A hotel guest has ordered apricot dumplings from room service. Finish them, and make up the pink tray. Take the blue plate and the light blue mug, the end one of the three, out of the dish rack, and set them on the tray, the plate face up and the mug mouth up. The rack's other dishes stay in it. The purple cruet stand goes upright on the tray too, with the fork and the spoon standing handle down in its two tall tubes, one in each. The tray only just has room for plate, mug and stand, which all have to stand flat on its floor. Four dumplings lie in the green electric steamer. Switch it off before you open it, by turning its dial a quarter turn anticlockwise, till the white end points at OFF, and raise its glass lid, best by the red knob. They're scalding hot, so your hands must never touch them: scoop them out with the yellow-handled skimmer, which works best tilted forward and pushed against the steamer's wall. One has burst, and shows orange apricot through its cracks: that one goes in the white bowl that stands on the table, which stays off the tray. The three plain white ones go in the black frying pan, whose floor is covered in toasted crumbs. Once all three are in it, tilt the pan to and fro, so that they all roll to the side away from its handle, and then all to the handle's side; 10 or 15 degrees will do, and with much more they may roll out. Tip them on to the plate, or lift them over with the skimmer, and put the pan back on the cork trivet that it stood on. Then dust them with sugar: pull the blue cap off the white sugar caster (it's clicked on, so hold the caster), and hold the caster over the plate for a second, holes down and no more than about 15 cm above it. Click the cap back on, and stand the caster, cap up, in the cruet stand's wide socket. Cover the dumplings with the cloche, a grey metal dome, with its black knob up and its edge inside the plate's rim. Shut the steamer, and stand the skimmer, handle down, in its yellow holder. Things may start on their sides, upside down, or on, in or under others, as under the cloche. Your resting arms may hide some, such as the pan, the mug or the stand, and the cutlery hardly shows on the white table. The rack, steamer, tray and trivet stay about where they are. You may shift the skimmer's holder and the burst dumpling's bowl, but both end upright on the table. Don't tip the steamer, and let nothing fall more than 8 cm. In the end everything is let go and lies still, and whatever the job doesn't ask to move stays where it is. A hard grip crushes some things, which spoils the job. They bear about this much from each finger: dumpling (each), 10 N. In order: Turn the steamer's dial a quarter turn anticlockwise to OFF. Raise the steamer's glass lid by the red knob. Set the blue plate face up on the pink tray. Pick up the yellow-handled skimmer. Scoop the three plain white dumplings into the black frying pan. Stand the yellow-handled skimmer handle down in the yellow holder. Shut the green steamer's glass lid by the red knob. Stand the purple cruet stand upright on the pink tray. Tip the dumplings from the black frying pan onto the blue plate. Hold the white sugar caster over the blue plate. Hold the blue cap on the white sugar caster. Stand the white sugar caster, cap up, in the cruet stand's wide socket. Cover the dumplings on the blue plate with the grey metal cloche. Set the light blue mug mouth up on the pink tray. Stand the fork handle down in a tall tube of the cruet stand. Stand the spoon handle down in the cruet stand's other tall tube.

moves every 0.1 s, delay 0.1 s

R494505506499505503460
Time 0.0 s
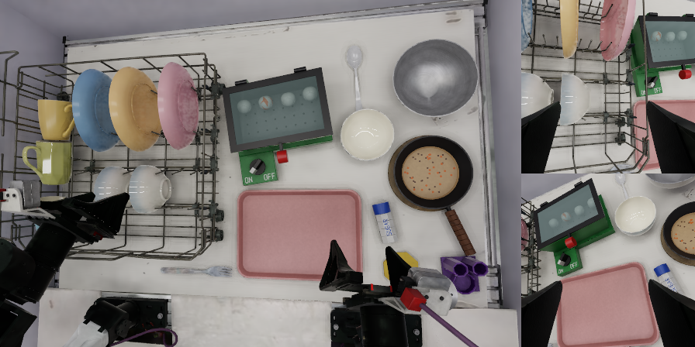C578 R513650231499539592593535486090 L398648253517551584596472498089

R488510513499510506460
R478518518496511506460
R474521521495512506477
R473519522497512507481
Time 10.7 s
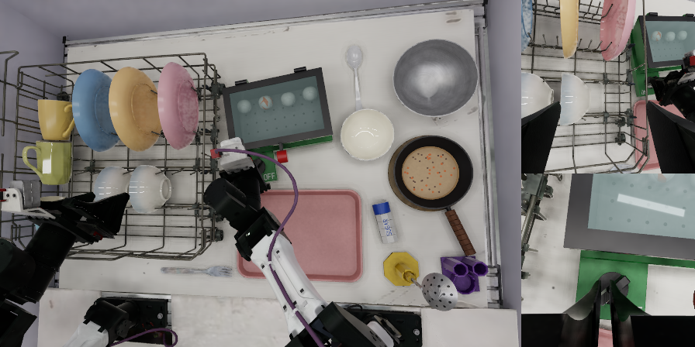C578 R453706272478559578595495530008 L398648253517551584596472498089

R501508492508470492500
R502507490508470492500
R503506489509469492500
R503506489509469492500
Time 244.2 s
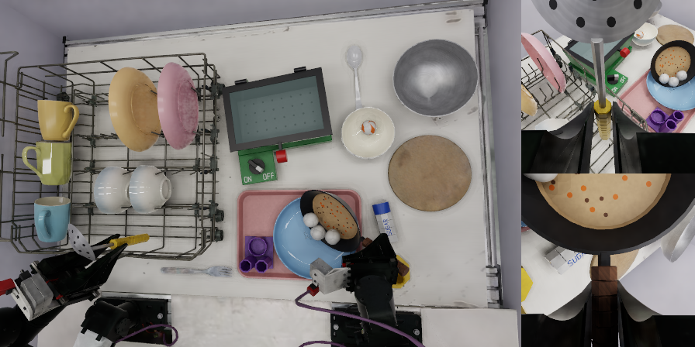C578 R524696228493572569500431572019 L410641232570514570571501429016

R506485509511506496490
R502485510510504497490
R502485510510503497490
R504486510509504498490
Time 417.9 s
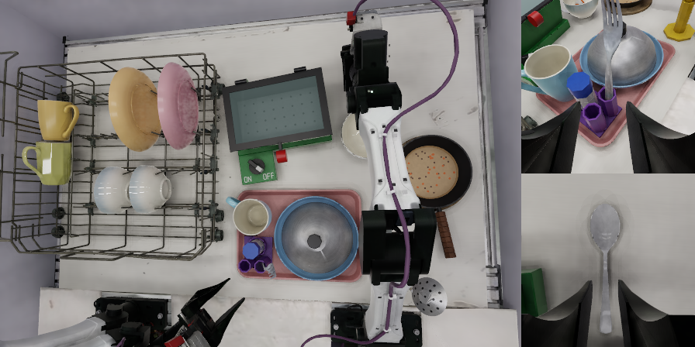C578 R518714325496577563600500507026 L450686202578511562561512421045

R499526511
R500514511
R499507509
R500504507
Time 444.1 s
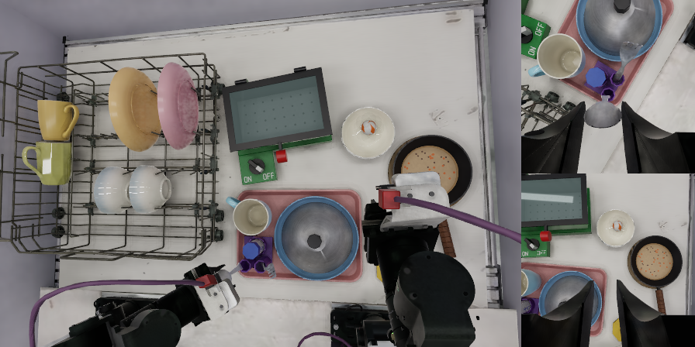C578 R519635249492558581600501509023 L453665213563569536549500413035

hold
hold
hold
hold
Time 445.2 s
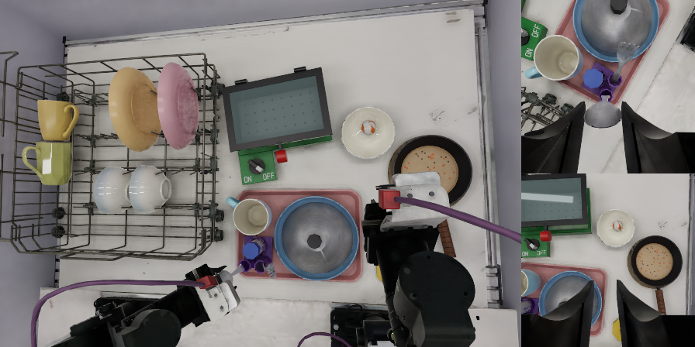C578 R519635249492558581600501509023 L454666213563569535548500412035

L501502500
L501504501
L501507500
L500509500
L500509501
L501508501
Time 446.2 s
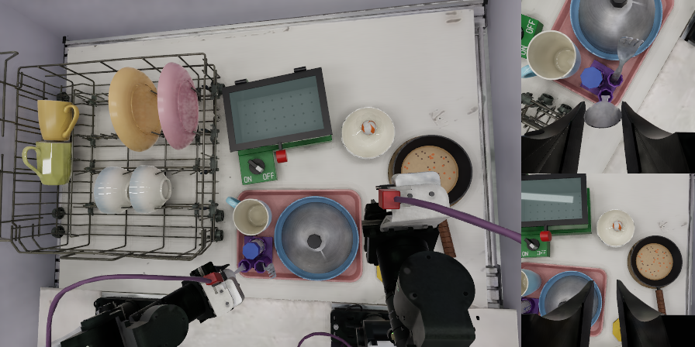C578 R519635249492558581600501509023 L453672213562570534548500412035

L500497501
L500497501
L500497501
L500498500
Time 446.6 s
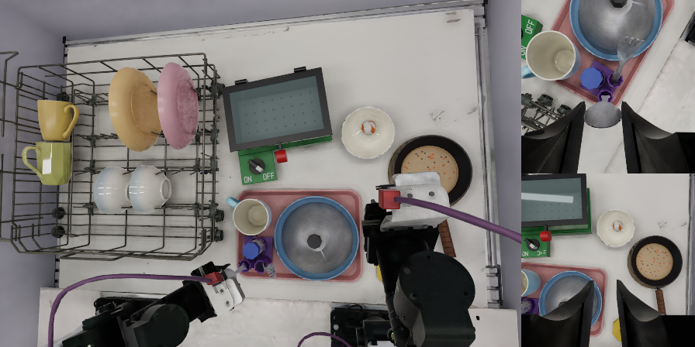C578 R519635249492558581600501509023 L454672213563570534548499412035

hold
hold
hold
L503504502501499498490
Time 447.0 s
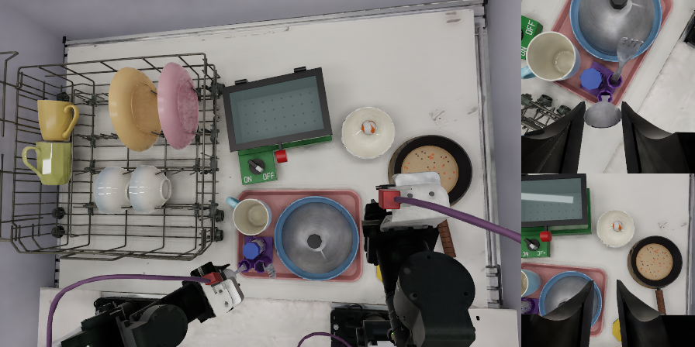C578 R519635249492558581600501509023 L454671213563569534549499413035

L506508503501499496490
L504518503501499498490
L502524502
L501522502501500500490
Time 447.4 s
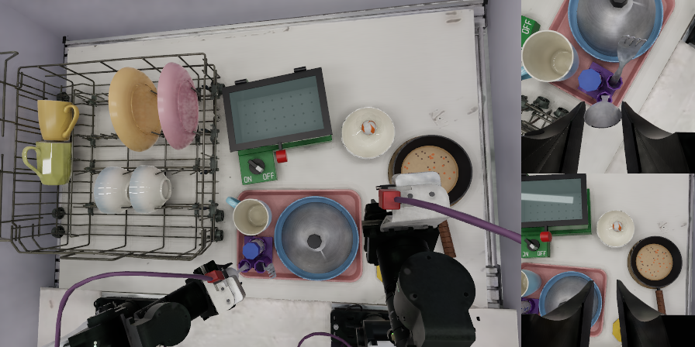C578 R519635249492558581600501509023 L454676213564569535549499413035

L501519501
L502512502501500499490
L501510502500500500490
L501506501
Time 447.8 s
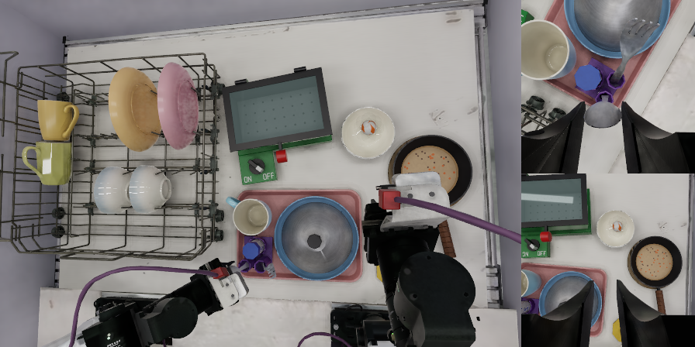C578 R519635249492558581600501509023 L453683213563570534549499413035

L501503501
L501503501
L500503501
L500503501500500501534
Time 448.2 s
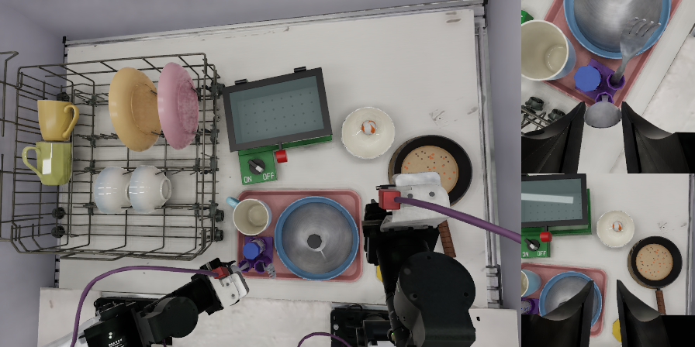C578 R519635249492558581600501509023 L453683213564569535549499413035

L500503501500500501534
L500503501500500501532
L500504501
L499504501
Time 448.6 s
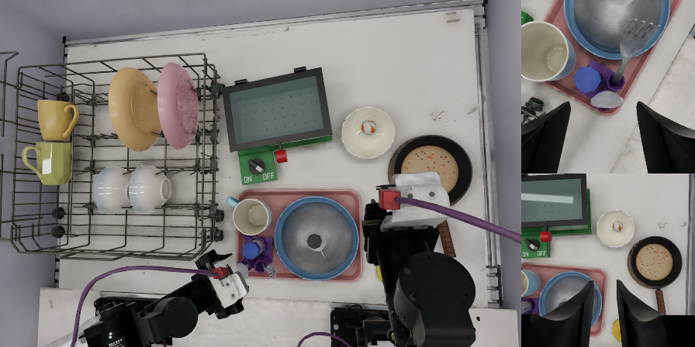C578 R519635249492558581600501509023 L454682213564569535549498413068

L499504500
L499504500
L489503494499499504500
L478501489498499506500
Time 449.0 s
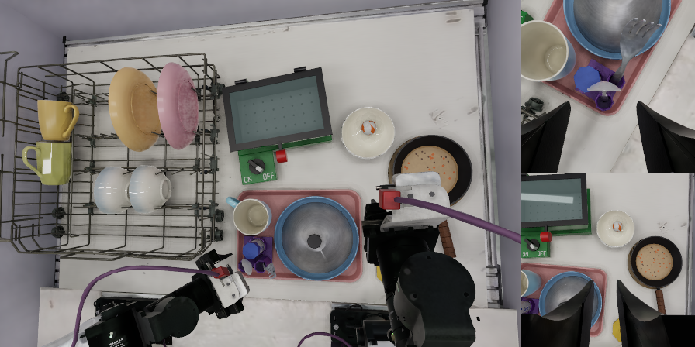C578 R519635249492558581600501509023 L454683213563569535549499413068

L467493483498498506500
L459483476499498504500
L460475474500499502500
L461473476501499501500
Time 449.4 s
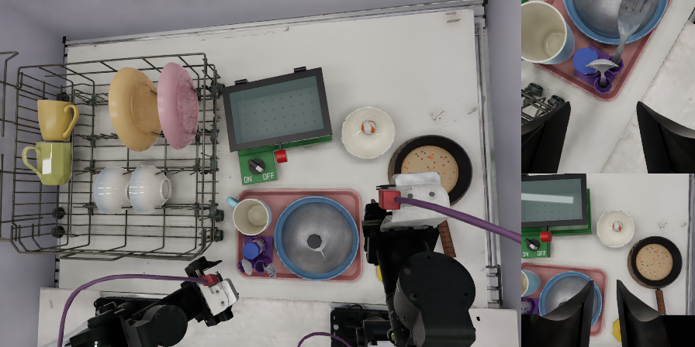C578 R519635249492558581600501509023 L446678207564570533548498412068

L468480481500499501500
L475484486500499501500
L484489492
L489492496
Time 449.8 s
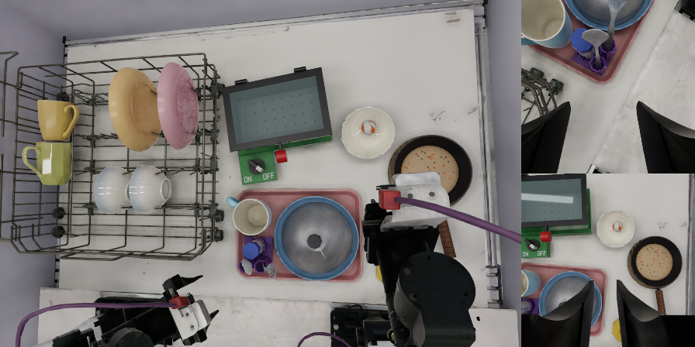C578 R519635249492558581600501509023 L440674202565569533547497412068

L493493498
L495492499
L496491500
L496491500
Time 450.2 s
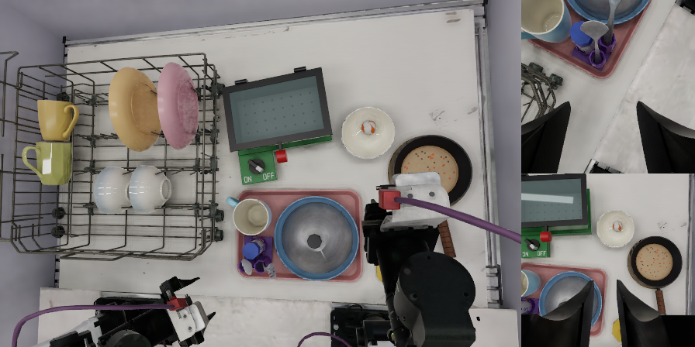C578 R519635249492558581600501509023 L438674201563570532547498412068

L497491501
L498491501
L499494501
L500498500
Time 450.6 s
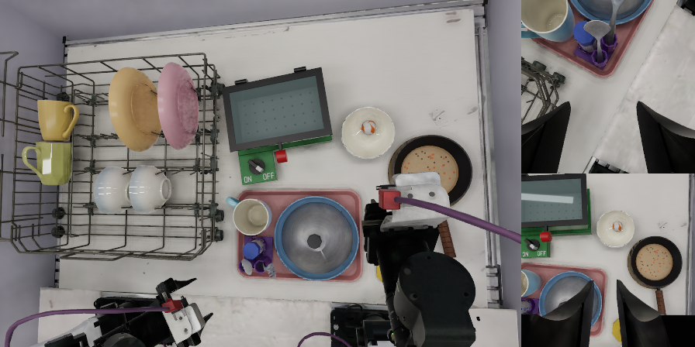C578 R519635249492558581600501509023 L438672202564569534548498413068

hold
hold
hold
hold
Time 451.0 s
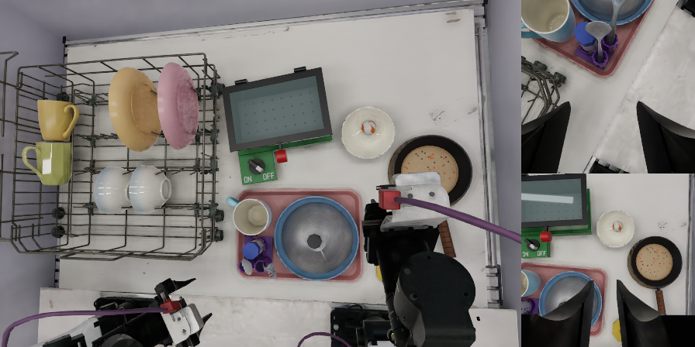C578 R519635249492558581600501509023 L437671202563569534549498413068

hold
hold
hold
hold
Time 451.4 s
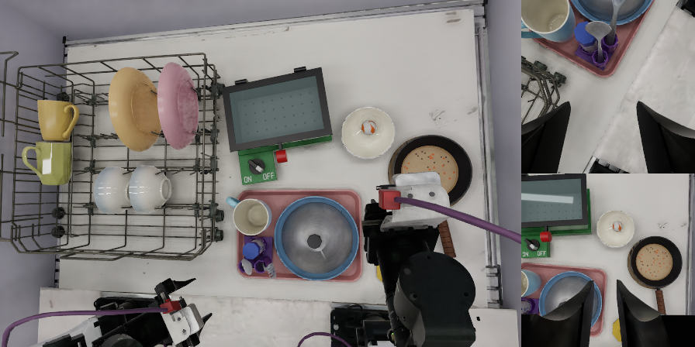C578 R519635249492558581600501509023 L437671202563569534549498413068

hold
hold
hold
hold
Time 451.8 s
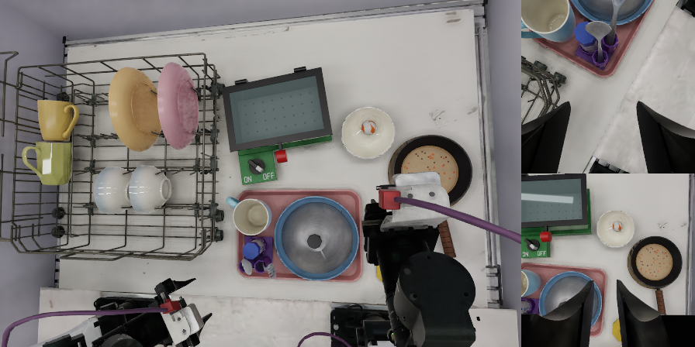C578 R519635249492558581600501509023 L437671202563569534549498413068

hold
hold
hold
hold
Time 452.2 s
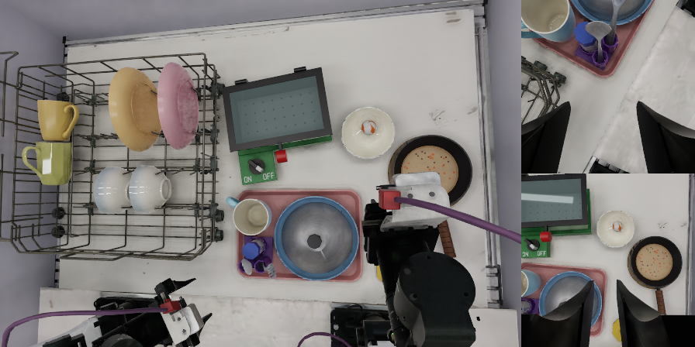C578 R519635249492558581600501509023 L437671202563569534549498413068

done
